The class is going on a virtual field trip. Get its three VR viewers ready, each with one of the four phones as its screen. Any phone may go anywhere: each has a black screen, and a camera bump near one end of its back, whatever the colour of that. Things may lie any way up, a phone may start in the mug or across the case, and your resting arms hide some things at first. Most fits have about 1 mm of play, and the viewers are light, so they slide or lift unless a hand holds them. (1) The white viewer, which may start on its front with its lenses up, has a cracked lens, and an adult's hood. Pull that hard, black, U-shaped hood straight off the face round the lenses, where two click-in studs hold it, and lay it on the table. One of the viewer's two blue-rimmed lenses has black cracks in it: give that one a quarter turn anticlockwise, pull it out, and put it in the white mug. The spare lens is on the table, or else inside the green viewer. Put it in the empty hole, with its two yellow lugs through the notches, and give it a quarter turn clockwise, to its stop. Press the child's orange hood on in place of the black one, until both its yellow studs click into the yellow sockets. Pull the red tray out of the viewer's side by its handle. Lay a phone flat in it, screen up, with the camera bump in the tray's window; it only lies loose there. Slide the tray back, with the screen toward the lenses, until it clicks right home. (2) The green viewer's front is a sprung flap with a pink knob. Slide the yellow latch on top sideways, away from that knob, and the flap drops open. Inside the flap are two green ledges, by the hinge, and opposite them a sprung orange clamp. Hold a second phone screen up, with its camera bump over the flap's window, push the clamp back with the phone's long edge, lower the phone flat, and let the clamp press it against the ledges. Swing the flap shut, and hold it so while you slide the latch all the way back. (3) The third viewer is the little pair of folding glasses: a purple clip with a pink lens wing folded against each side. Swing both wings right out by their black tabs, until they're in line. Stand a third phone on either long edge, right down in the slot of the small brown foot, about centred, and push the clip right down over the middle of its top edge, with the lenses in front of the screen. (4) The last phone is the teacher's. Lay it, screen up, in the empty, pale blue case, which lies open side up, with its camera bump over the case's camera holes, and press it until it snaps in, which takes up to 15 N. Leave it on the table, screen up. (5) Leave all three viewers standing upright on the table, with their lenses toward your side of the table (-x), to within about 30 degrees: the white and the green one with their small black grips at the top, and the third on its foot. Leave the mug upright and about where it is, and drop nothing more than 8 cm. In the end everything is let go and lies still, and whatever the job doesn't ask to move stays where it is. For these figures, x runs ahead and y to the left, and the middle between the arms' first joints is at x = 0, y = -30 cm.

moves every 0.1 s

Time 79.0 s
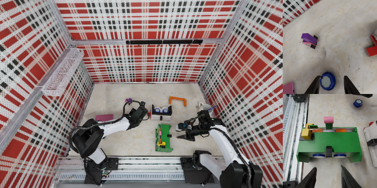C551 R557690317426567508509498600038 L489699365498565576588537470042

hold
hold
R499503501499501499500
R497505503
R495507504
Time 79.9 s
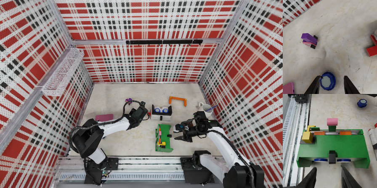C551 R553693315425566505507501600038 L489699365498565576588537470042

R495509508502503498500
R495509508502503498500
R495509508503503498500
R495508509503502498500
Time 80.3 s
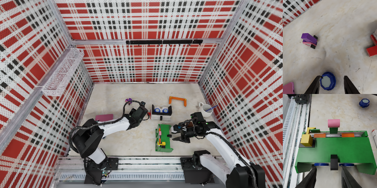C551 R550695315424565504508502600038 L489699365498565576588537470042

R495509509503502497500
R495509509503502497500
R496510509503502497500
R498509508503502497500
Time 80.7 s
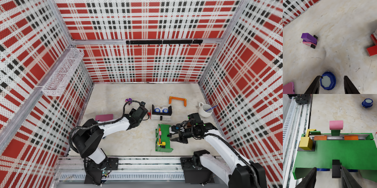C551 R547697314424565503506503600038 L489699365498565576588537470042

R499507507503501496500
R501505507503501496500
R502505507503502496500
R503504507503502497500
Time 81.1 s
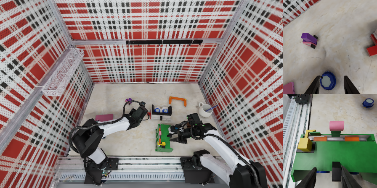C551 R546698314424565503506503600038 L489699365498565576588537470042

R503504507503502497500
R503504507503502497500
R504504507503502497500
R503503506503501497500
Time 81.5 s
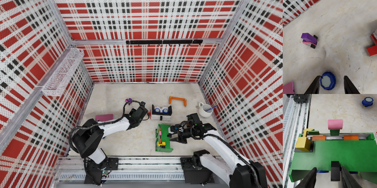C551 R547699315425566504507502600038 L489699365498565576588537470042

R502502505503501498500
R502501504
R501500502
hold
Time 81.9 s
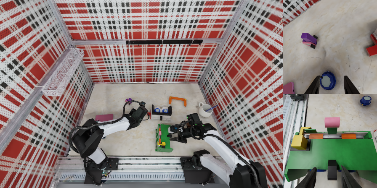C551 R547699316426567506508500600038 L489699365498565576588537470042

hold
hold
hold
hold
R500500500500500500468
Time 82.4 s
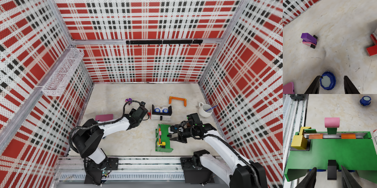C551 R547699316426567506508500600030 L489699365498565576588537470042

R500500500500500500468
R500500500500500500484
R500500498498499500493
R500500498499499500493
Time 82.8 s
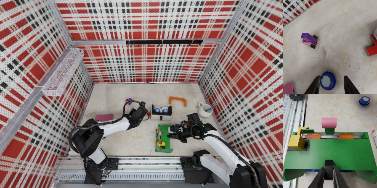C551 R547699317426567507508499600013 L489699365498565576588537470042

R500500498499499500493
R502489493495501498490
R505479489491502497490
R509457499490507493490
R510439509490512492490
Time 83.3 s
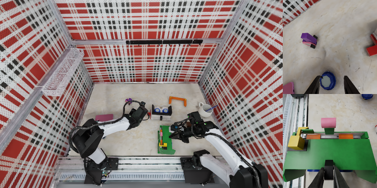C551 R550694315432574503511506599014 L489699365498565576588537470042

R507424530495517492490
R504418545499520493490
R500423558501524494490
R497429567502528494490
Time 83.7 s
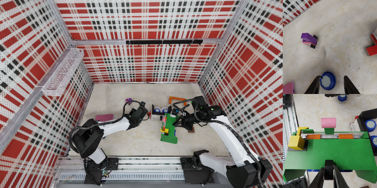C551 R553673329444582513531506595014 L489699365498565576588537470042

R490438577506530497490
R485442587510532499490
R480453593513532501490
R475458599516533503490
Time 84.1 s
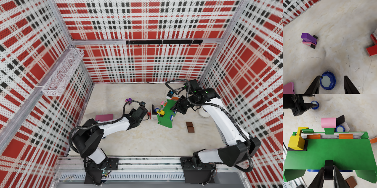C551 R549663351458587525556503583014 L489699365498565576588537470042

R470467602519532506490
R467471603522532508490
R464477602524531510490
R462479602526530512490
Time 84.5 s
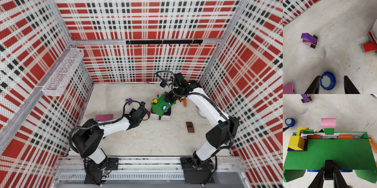C551 R542669373471589535576499565014 L489699365498565576588537470042

R459483603529529514490 L515497499508495492500
R456486606531528515490 L531495497517491484500
R457500606530528513490 L550499490524489478500
R461513604528529511490 L560507483527488475500
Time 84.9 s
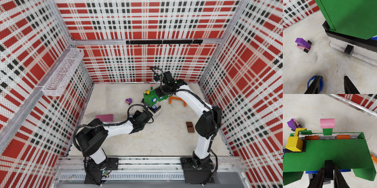C551 R529674394471581550587501549015 L501700362504555583592531476042

R464526596525528509490 L560512480527487474500
R467537587522526507490 L558510479528487473500
R477544569517521503490 L557508479528487473500
R487550551512517499490 L559504478528488472500
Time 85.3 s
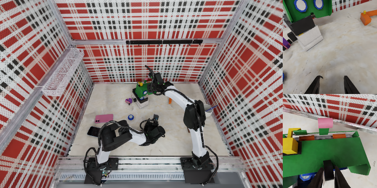C551 R516682415471568567594506533016 L522710353508535593597520484042

R499547530506512495490 L559501484525491473500
R507546517501509492490 L554502489522493475500
R509544510499507490490 L531500502514494483500
R510544508498507489490 L512499511507495490500
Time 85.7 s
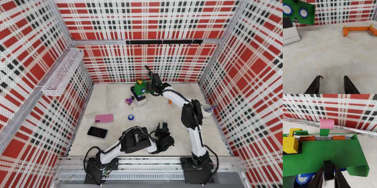C551 R514683419472564571595509530017 L540715348512516598599504487042

R510543507498506489490 L498494511504495494500
R510543507498506489490 L496495509503496496500
R510543507498506489490 L496499504502497499500
R510544507498506489490 L497502501
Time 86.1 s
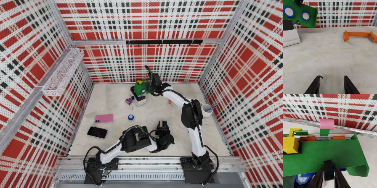C551 R514683419472564571595509530017 L540712351511514598599500489042

R510543507498506489490 L496503501
R510543507498506489490 L496503501
R510543507498506489490 L497504501
R510543507498506489490 L497504501
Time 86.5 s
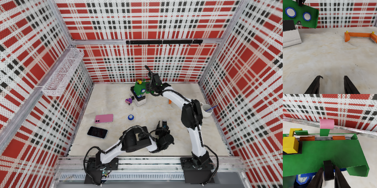C551 R514683419472564571595509530017 L539713351509513599600500491042

R510543507498506489490 L498503501
R510543507498506489490
R510543507498506489490
R510543507498506489490
R510543507498506489490
R511543507498506489490
R515539510502511483490 L490493499500501499500
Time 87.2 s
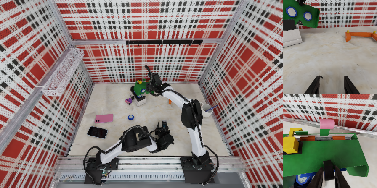C551 R514683420472564571595509529017 L539713351509513599600500491042

R520536513507516478490 L479486499500501498500
R520536512509519474490 L462480499
R521538511510521471490 L456467500501502496500
R521543510506518474490 L457461500501503493500
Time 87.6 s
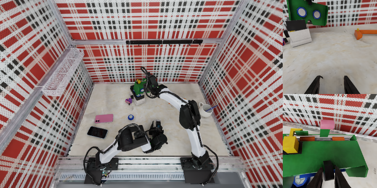C551 R511682420484559579598497522017 L525711351506514599600504493042

R521547508502515478490 L459463500501503494500
R522548506499511481490 L470474499501503496500
R524549506497510483490 L479483499500503497500
R524549505496509483490 L492489498500503498500
